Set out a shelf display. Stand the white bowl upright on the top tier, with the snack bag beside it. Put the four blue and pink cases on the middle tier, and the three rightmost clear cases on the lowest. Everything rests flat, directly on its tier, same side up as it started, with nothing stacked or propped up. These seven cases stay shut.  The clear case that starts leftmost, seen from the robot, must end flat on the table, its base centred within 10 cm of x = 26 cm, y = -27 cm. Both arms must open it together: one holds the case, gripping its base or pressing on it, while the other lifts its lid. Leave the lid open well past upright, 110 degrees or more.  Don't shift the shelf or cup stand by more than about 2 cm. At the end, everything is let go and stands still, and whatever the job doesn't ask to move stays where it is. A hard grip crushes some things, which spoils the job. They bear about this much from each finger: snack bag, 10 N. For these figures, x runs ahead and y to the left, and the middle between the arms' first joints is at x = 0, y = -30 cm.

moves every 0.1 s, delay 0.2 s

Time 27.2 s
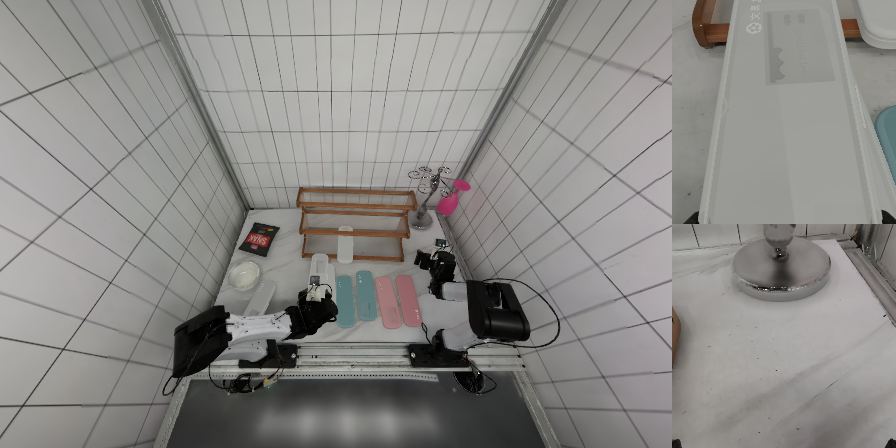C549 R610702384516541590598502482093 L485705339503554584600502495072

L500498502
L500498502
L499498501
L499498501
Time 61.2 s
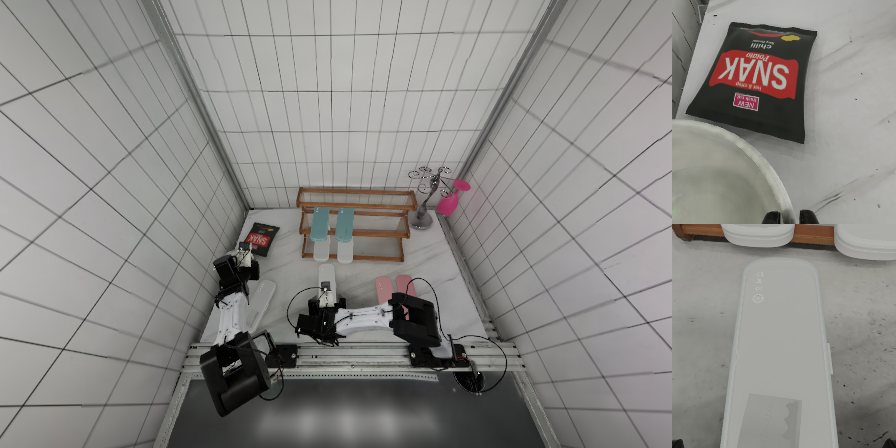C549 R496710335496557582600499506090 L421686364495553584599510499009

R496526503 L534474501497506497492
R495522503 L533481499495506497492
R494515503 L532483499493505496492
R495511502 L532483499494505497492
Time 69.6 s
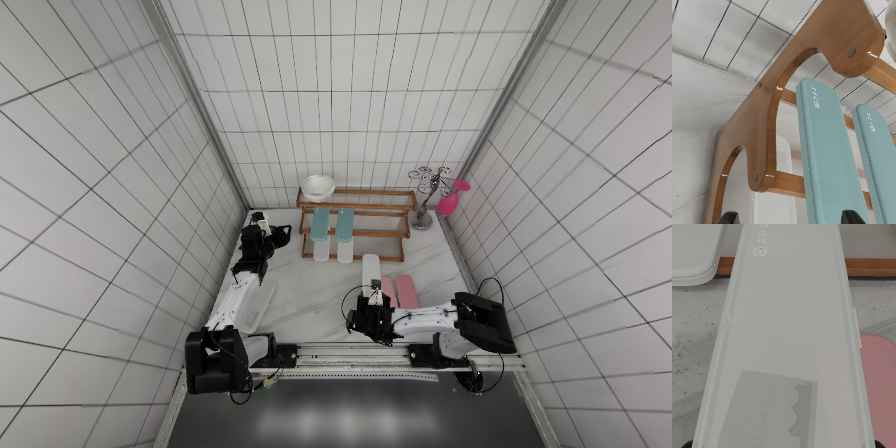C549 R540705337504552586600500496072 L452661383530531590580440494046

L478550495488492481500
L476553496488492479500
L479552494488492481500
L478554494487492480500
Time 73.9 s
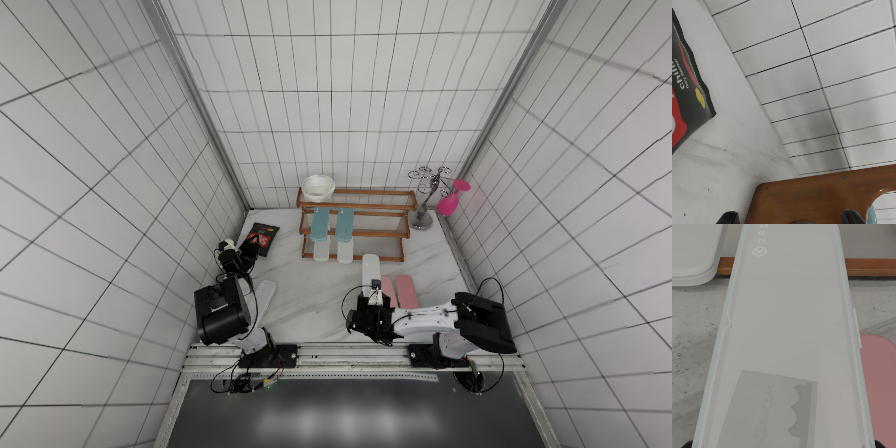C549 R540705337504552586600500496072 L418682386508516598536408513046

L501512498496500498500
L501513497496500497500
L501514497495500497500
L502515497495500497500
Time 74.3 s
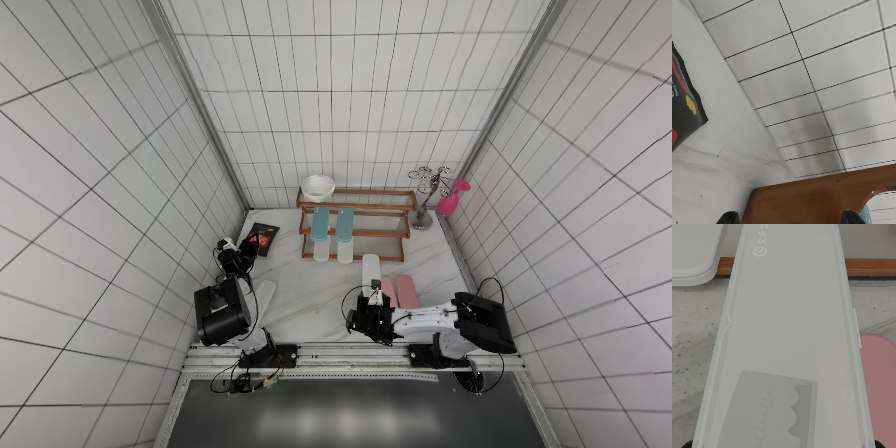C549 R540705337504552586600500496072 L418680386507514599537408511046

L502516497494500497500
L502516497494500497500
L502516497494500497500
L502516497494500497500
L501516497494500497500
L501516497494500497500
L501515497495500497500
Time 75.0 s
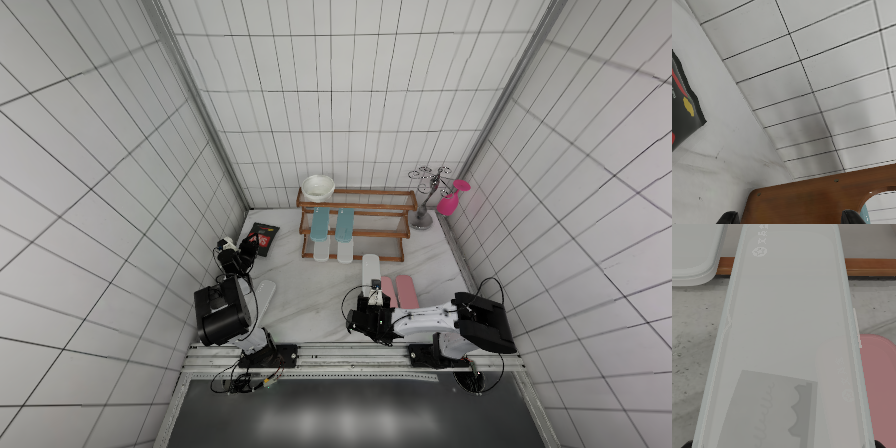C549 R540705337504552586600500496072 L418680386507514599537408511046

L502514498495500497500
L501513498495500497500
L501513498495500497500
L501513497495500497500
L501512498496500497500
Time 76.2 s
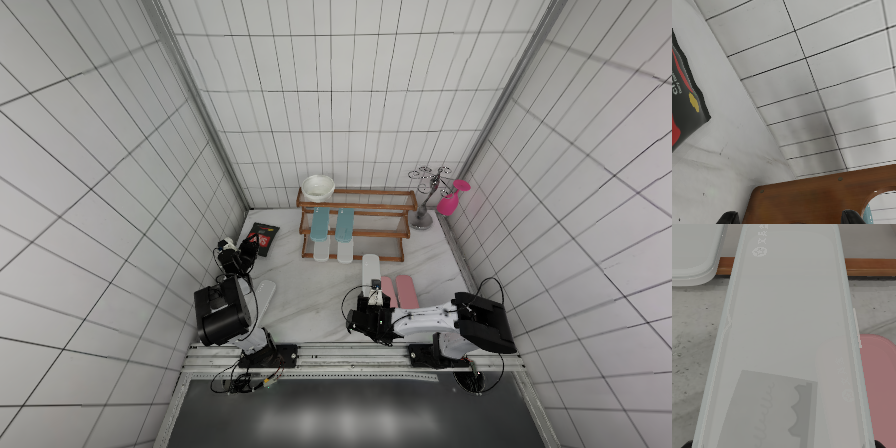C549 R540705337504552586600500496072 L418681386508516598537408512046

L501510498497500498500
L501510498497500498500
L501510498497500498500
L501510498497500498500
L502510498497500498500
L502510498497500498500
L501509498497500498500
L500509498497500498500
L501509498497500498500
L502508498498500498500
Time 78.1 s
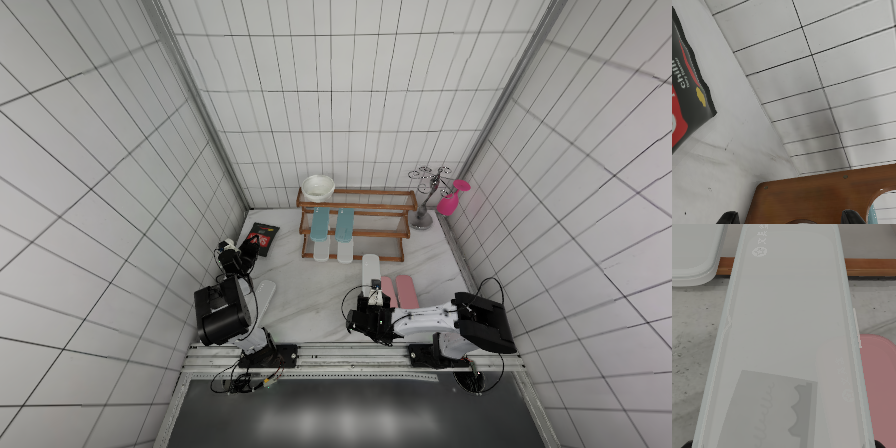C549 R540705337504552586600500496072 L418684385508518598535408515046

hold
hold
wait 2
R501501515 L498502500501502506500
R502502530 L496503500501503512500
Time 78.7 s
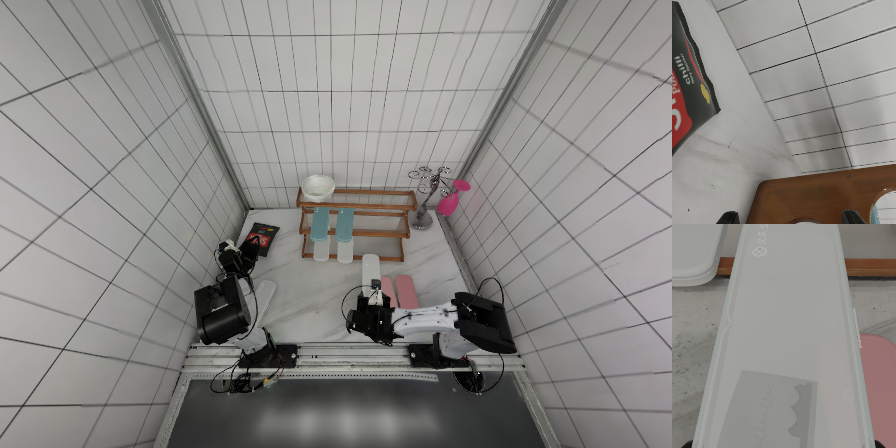C549 R540705337504552586600500496072 L418684386508519598535407515046

R502503536 L497505499502505515500
R500507536498497499490 L496503499503506518500
R496510536497495499490 L496502499504507520500
R495511534497494499490 L498502499504507520500
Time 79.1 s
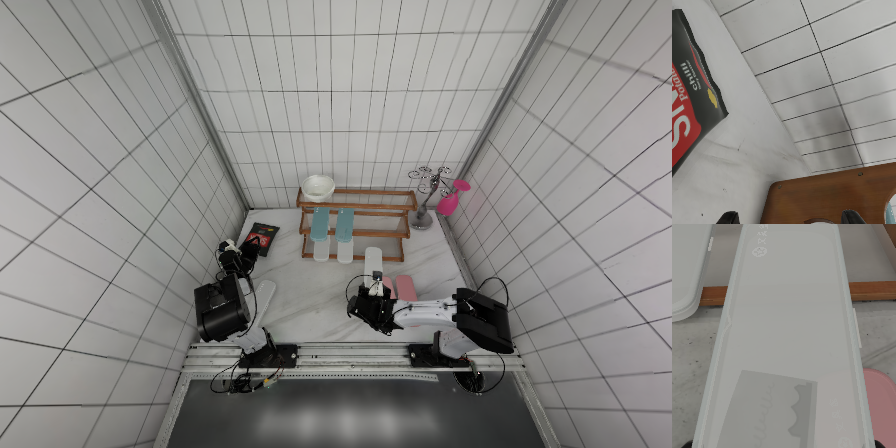C549 R543703348508550586600501491072 L417686386508519598544411514046

R494514535496494499490 L499501499504508521500
R491514537496493499490 L499501499504508522500
R490512536497493500490 L499501499504508521500
R487509539498493502490 L498502499504508521500
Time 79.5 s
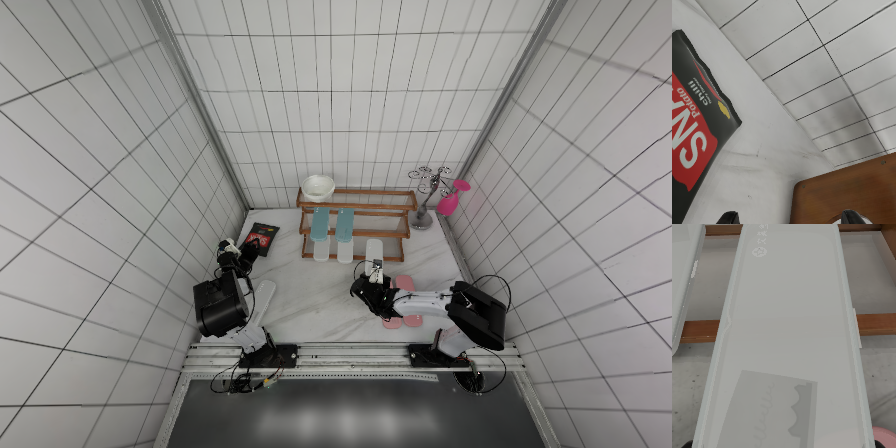C549 R545705361510551585599498490072 L416688385509519598559420510046

R486507540498493503490 L498502500504508522500
R486506539498493503490 L498500500504508520500
R487508540498493503490 L498500500505508522500
R488510540498493502490 L497499501505509523500
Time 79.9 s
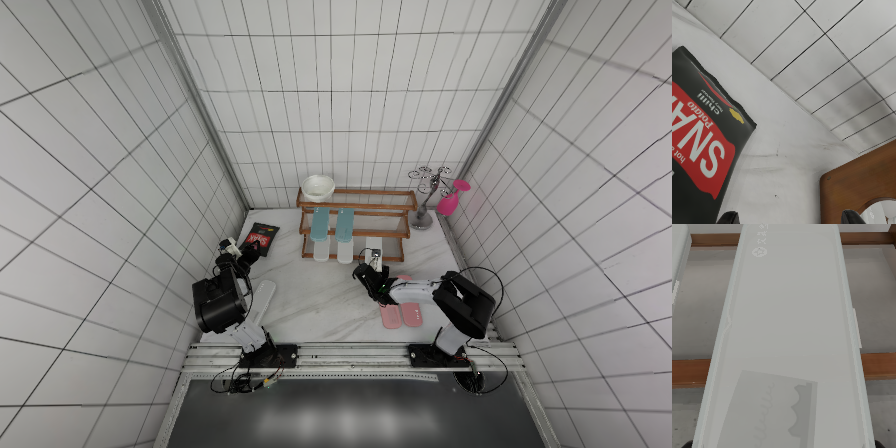C549 R546706374510552585599498490072 L415690385511519598573432505046

R488511534498494502490 L497498501505508521500
R488517527497494503490 L497498501505509523500
R488523522495494503490 L496497502506510525500
R488529516495494503490 L495499503506510528500
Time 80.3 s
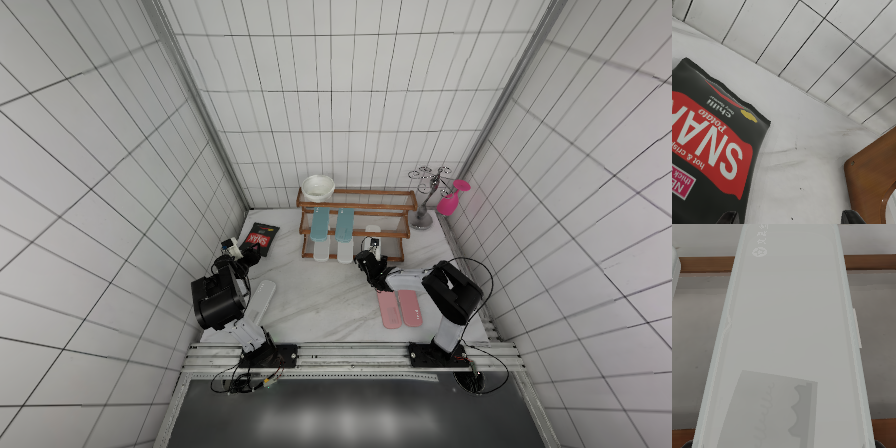C549 R546708385510554584599497490072 L414692384513520597584446500046

R489531510496494503490 L494500503507511529500
R489523504498495504490 L495500502507511530500
R489515502499495504490 L495500502507511530500
R491512500498495503515 L496499501507511531500
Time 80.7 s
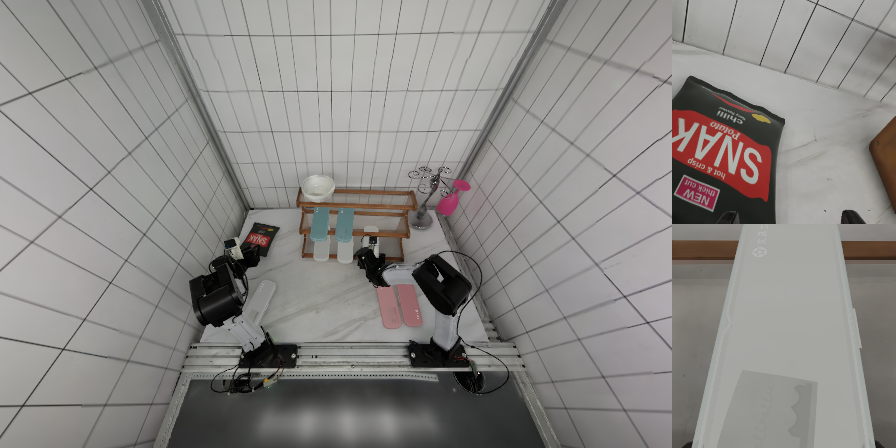C549 R545714389509556582600497491072 L412695384516520597594467492046

R492511500498496503515 L496500502506512531500
R493511500498496502513 L495501501506511530500
R493511499498496502500 L495504501505511529500
R492504486498496502500 L496507500504511528500
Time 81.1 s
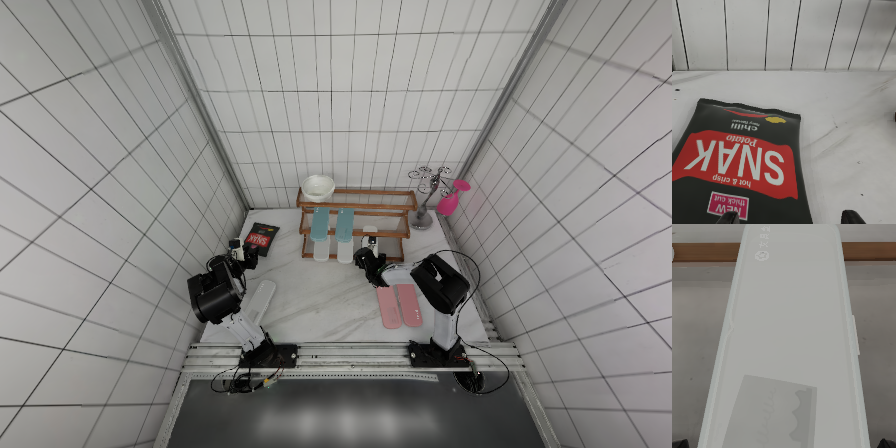C549 R544714389508556583600498492086 L410695384518520596598496483046

R492496473498496502500 L496508500503511527500
R493496472498497502500 L498505500502509521500
R493488466498497502500 L498505500502509519500
R496487464 L498505499502508518500
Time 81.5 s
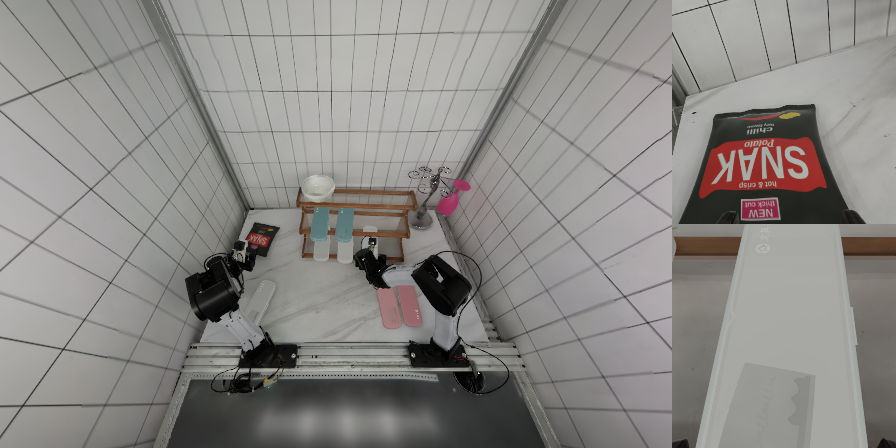C549 R544713385506556582600498494086 L409697384519522596595522476046

R500490459497499500500 L497505499502508517500
R503493455496500500500 L497506499502508517500
R506497452495500500500 L498506500502508517500
R509501449495500499500 L498506500501508517500
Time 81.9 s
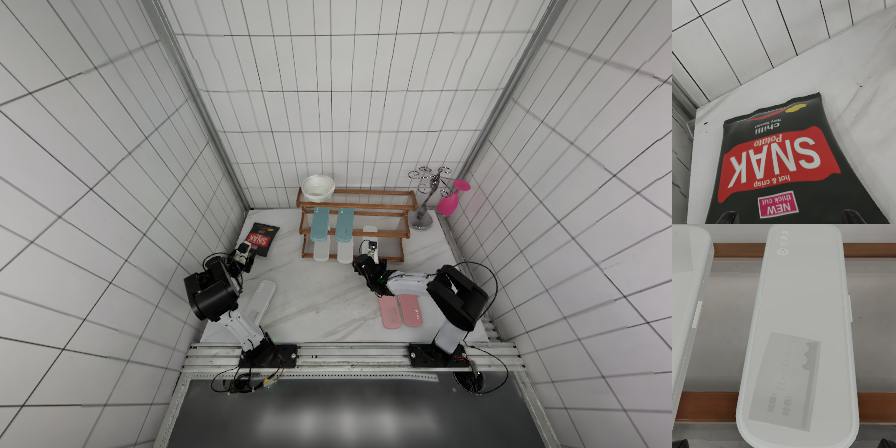C549 R541705375503555584600501496086 L408699384520523595588539472046

R509506463495500498500 L499504500501507512500
R512510464494500498500 L498504499501507512500
R515514461493500498500 L498505499501507512500
R518515452493499498500 L498506499501508514500
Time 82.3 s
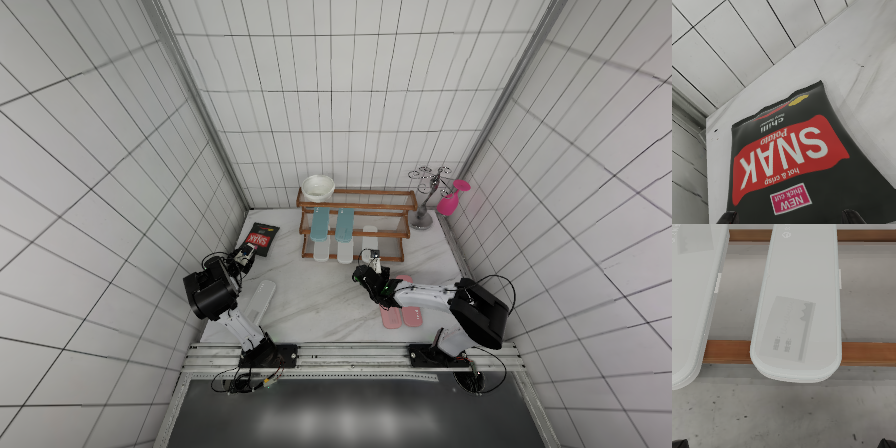C549 R542701363502556583600501497086 L407700384521525595579553469046

R513513460494499499500 L499505499501507511500
R515513462494499499500 L499505499501507511500
R517515460493500498500 L499505499501507512500
R519515452493499497500 L498505499501507514500
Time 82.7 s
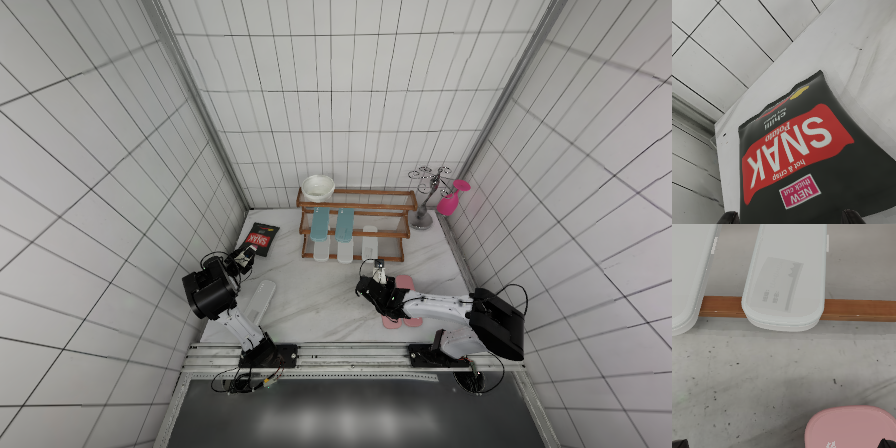C549 R545702352500559581600502499086 L406702384521526594570563467046

R516514461494499498500 L498504499501507511500
R520515462494501497500 L498505499500507511500
R523516460494501496500 L498506499500507512500
R524515454493500496500 L499506499501507513500
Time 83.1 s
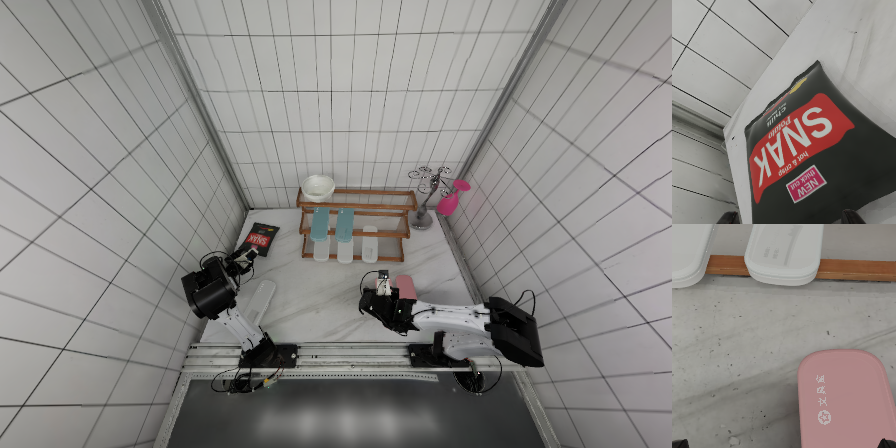C549 R547703340497561579600503502086 L405703384521527594559573466046

R522514463494501496500 L499506499500506510500
R525514464494502495500 L499507498500506511500
R527515462495502495500 L497506499501507512500
R528514455495501495500 L496506499501507514500
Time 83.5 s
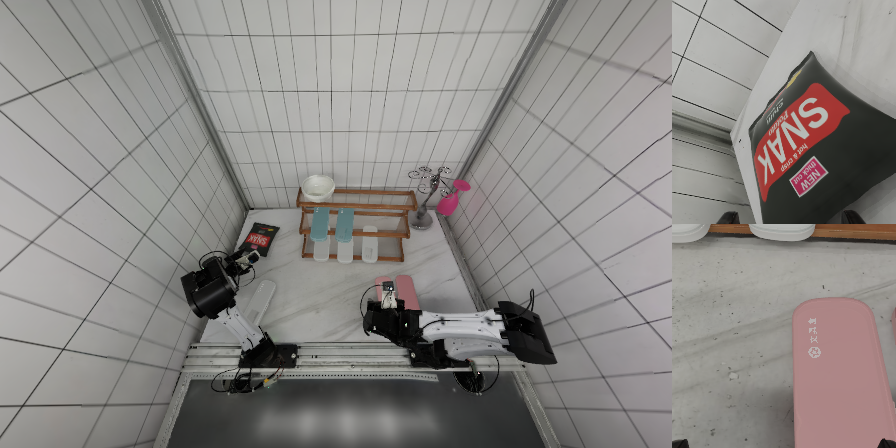C549 R549704328493565576600504505086 L404704384521529593548580464046

R528512466496503495500 L497505499500506510500
R530511471496505494500 L499505498500506510500
R529510474496505494500 L499505499500506509500
R526509473496503494500 L498505499500505508500
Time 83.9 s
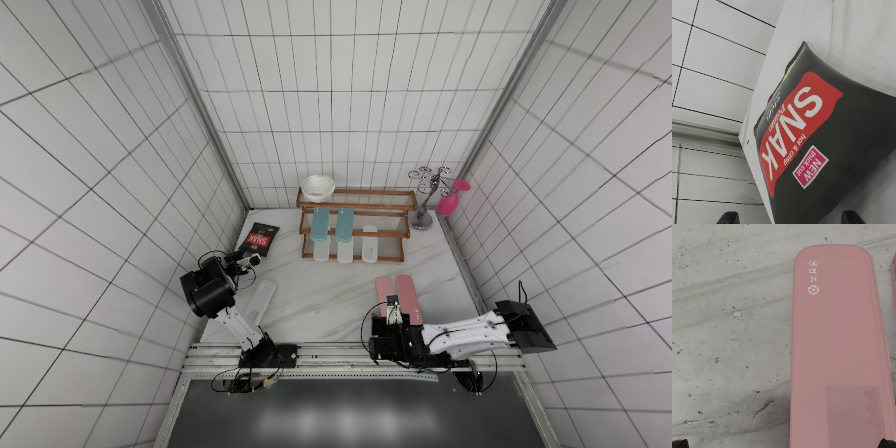C549 R552705316490567573600505508086 L403705384521531593535586464046

R523509476496504494500 L498505499500505507500
R522508481496504494500 L498505498500504506500
R520507484497504493500 L499504499500504504500
R520507487497504493500 L499503499499503503500
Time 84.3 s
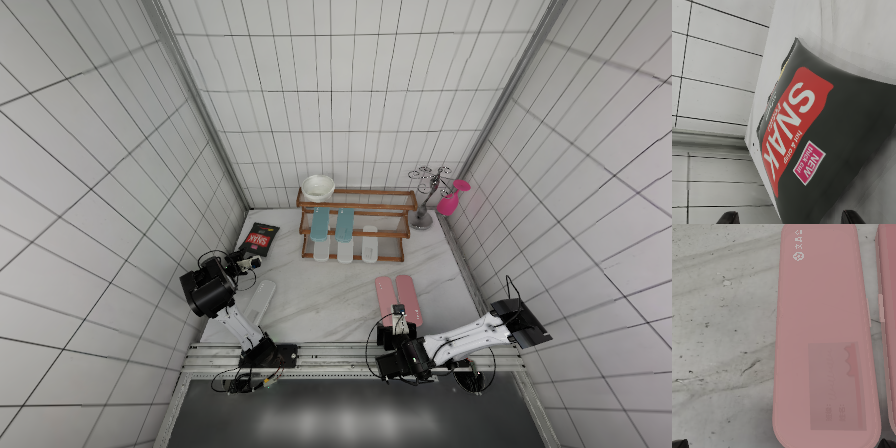C549 R555706308489568572599506509086 L403706384521531593525590464046

R518506492498504492500 L499503499499503501500
R517506496498504492500 L497504499500504508500
R516505498498503492500 L495506499501506514500
R515505498499502492500 L496507499500505512500
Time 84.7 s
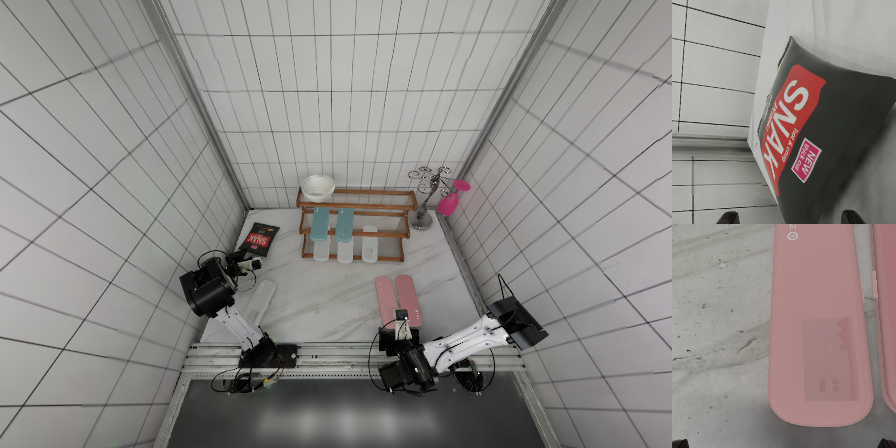C549 R556707305489569571599507508086 L403707383521532593520591464046

R514505499499501492500 L495508499500506515500
R514505499499501492500 L494509498501507518500
R514505499499501492500 L494508499500505514500
R514505499499501492500 L496507498499503508500
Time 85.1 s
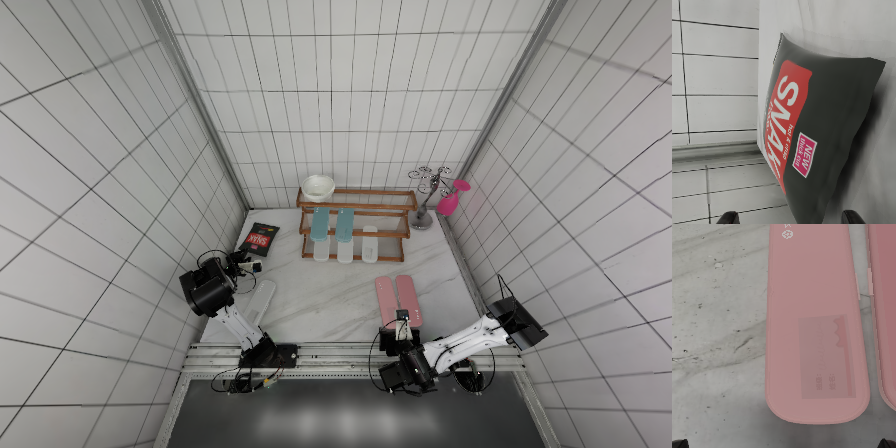C549 R556707305490570571599508507086 L402708383521533592501594466046

R514505499499501491500 L498505499498502503500
R514505499499501491500 L498504499
R514505499499501491500 L498504499
R514505499499501491500 L498503499
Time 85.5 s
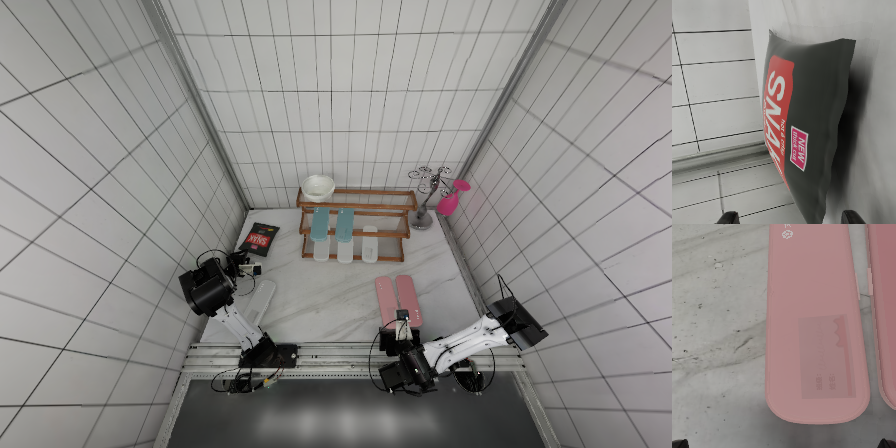C549 R556707305490570571599508507086 L401709383520534592493594467046

R514505499499501491500 L498503499
R512504499499501493500 L498503499
R508502500499500495500 L498503499
R505501500 L498503499
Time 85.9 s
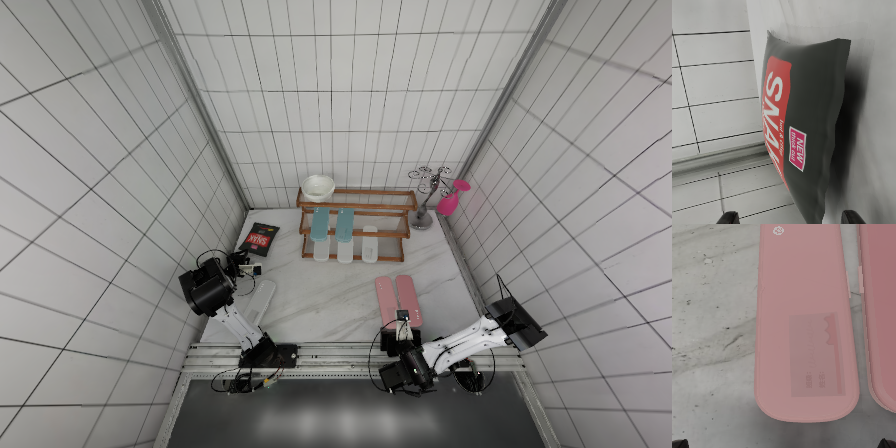C549 R558707305494570571600503506086 L401709383520534592492594467046

R503501500 L499502499
R503501500 L500503499
R502501501 L500502499
R502501501 L500502499
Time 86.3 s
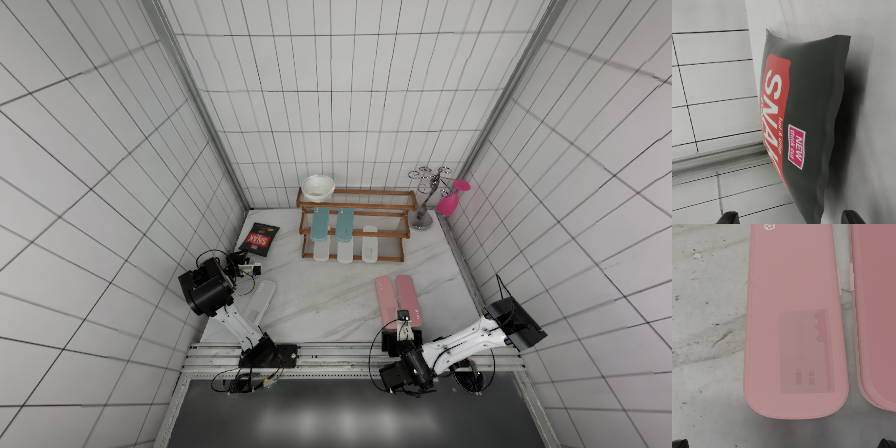C549 R559708305495571570600501506086 L401709383520534592492594466046

R502501501 L500502499
R502501501
R502501501
R502501501 L500502499
R502501500
R502501500
R502500500
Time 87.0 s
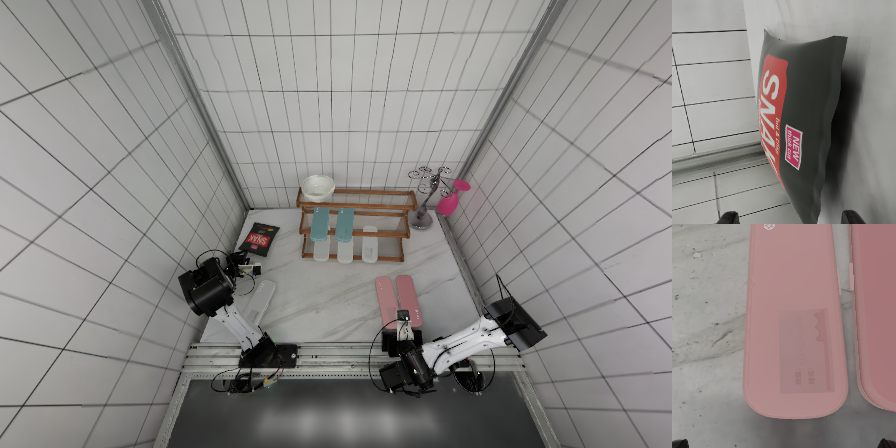C549 R559708305495571570600501506086 L400709383520535591493594465046

R502500501
R502500501
R502500501
hold
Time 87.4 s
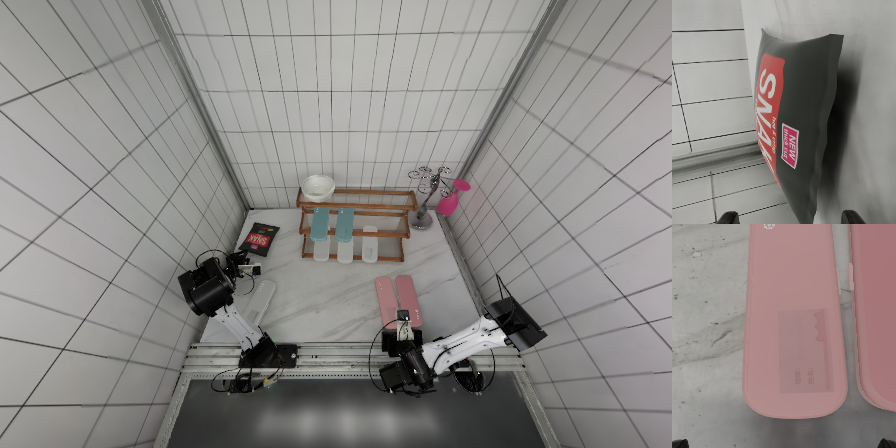C549 R559708305495571570600501506086 L400710383520536591494593465046

hold
R503515504
R503530507501498500500
R501530506
R493527506500498503500
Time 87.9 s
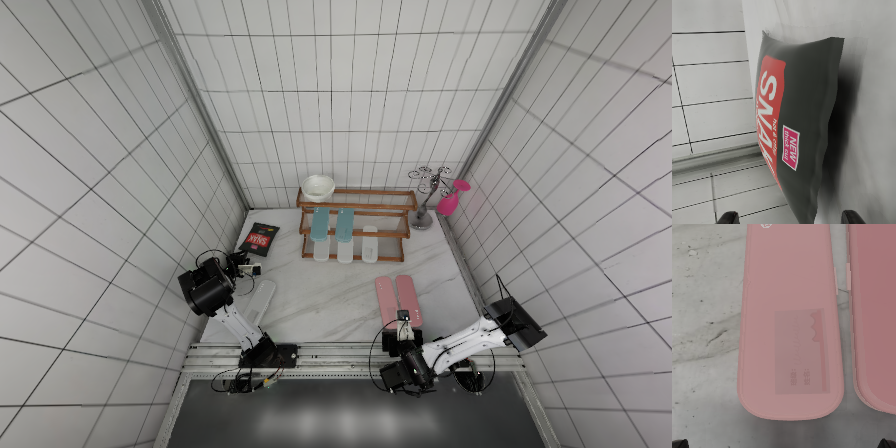C549 R562711306497571571600498507086 L401710383521535591494593465046

R487523505499498506500
R487518515500499506500
R487510524501498505500
R485503530501498506500
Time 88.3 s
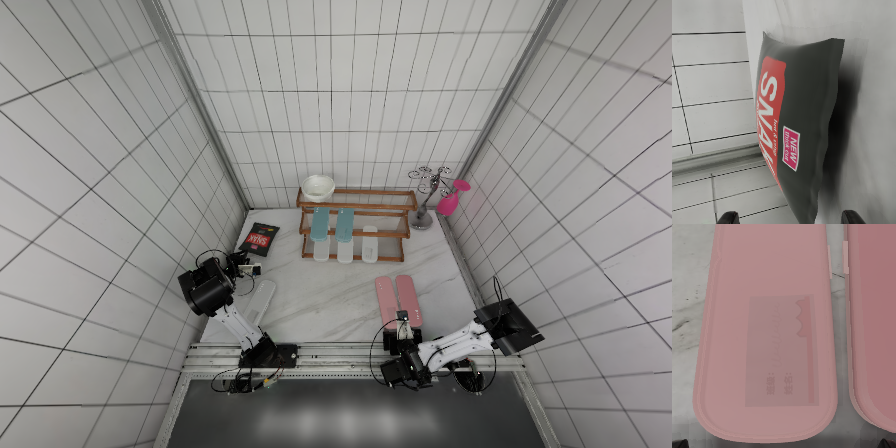C549 R564719308498572570600495507086 L401710383521535591494594465046

R483499532502496506500
R483502523503494504500
R483506513504494503500
R485508506504494503500
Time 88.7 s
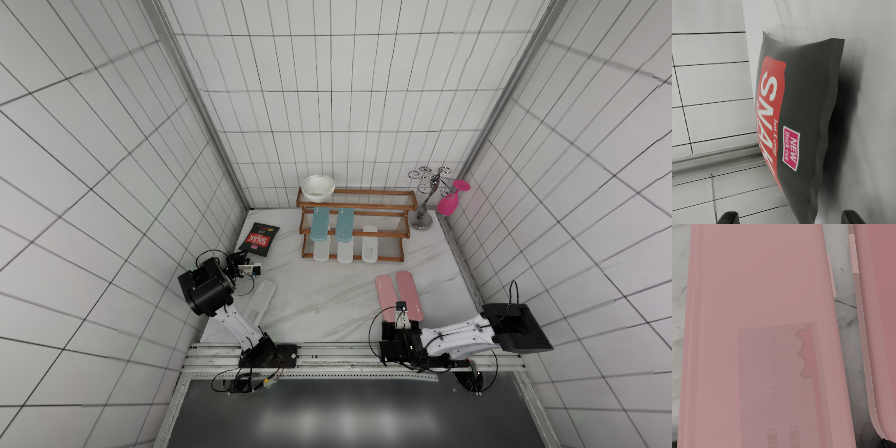C549 R564721317500573568600498503086 L401710383521535591494594465046

R488509503503496503500
R492509500501498503464
R495509498499498502464
R499508497498499500479
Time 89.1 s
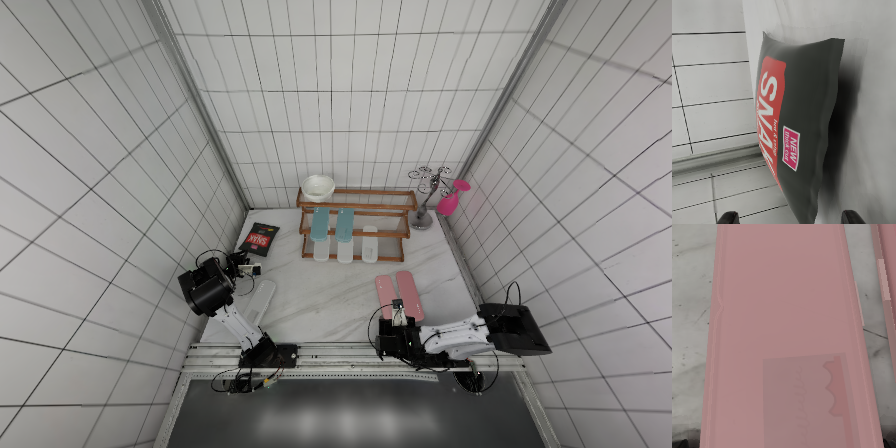C549 R560722319495569572600500507072 L401710383521535591494594465046

R499509497497499500479
R499490497498499500479
R499471498500499500490
R492453506501500500490
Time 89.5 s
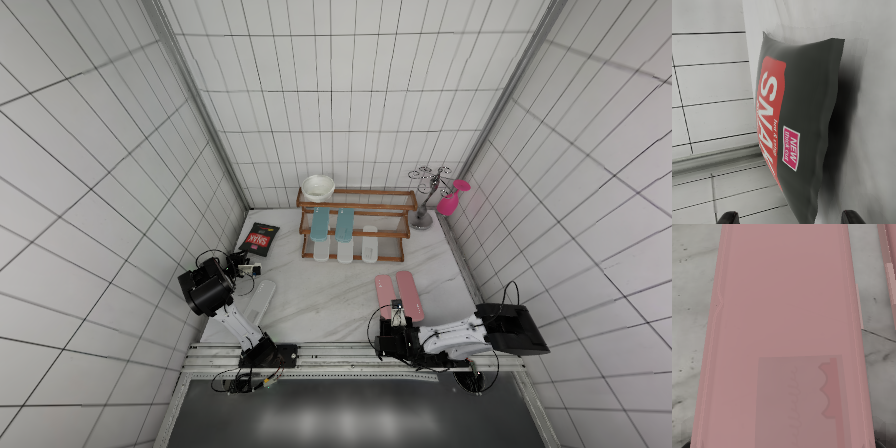C549 R560722319495569572600500507072 L401710383521535591494594465046

R483442515503501501490
R478443526503503499490
R476446533503504497490
R472447537503503497490
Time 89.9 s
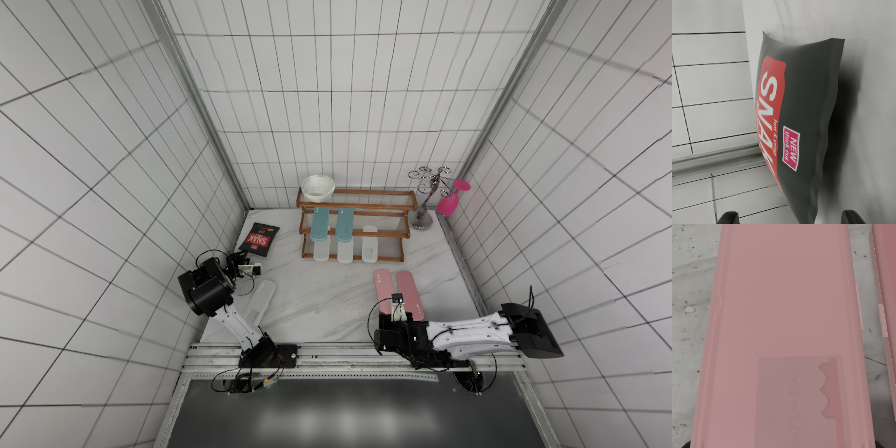C549 R556706322494569572600503505072 L401710383521535591494594465046

R467447538503502498490
R465447538503501499490
R464446538503502500490
R464446539503502500490
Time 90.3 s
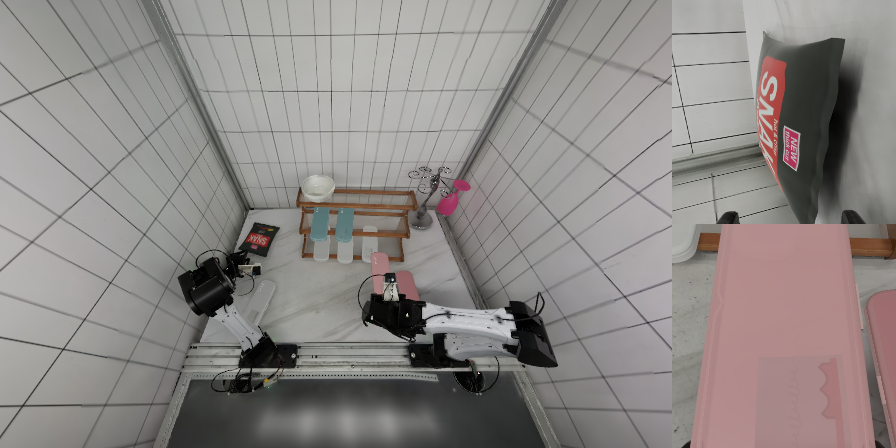C549 R547690334501568573600500499072 L401709383521535591494594465046

R465446539503503501490
R476464527
R486481514
R495495505
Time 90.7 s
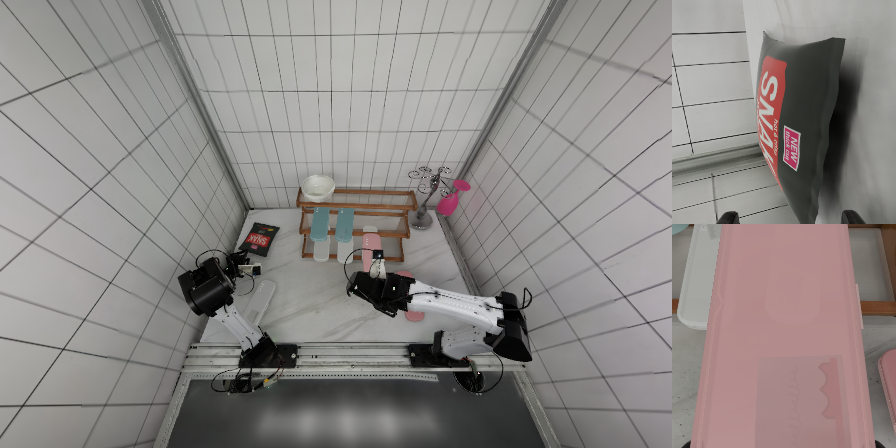C549 R537673346504566575600500495072 L401709383521535591494594465046

R495497504
R492495506502500503490
R491495506502500504490
R491495506502501504490
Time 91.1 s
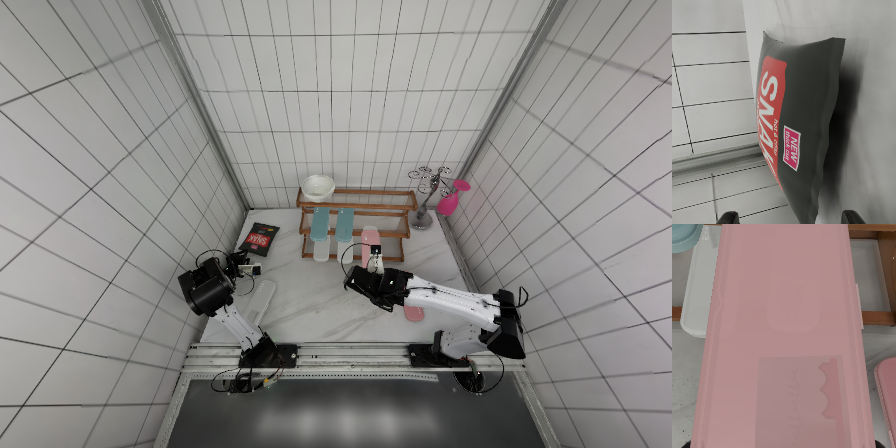C549 R538673345506567574600496496072 L401709383521535591494594465046

R491494506503501505490
R491494507503501505490
R490493507503501505490
R490493507503501505490
